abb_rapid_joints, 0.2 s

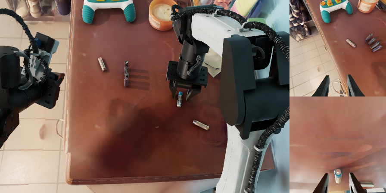R joints 8 123 85 -70 -5 20, 316 -170 16, -31 4 -95, -21 -98 3, 34. L joints -8 69 33 -7 13 11, 326 148 122, 68 -32 -66, -42 -91 1, 30. Camera 10 -6 732, 39 -8 -92, -4 -100 7
T_ROB_R: MoveAbsJ [8.2,123.4,85.2,-69.6,-4.9,20.0], vmax, fine, tool0;
T_ROB_R: g_MoveTo 33.7;
T_ROB_L: MoveAbsJ [-7.9,68.7,33.2,-7.0,12.7,11.1], vmax, fine, tool0;
T_ROB_L: g_MoveTo 30.0;

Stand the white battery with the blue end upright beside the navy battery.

T_ROB_R: MoveAbsJ [8.2,123.7,85.0,-67.6,-5.2,19.9], vmax, fine, tool0;
T_ROB_R: g_MoveTo 33.2;
